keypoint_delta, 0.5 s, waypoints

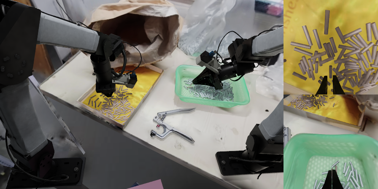R 220 495 456, -81 58 10, 13 1 99, 3. L -126 529 417, 1 100 1, 13 1 -99, 11. Camera 554, 1 79 62, 100 -1 0

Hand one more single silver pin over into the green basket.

R500519501501500502499501493 L500508501500499498502500490
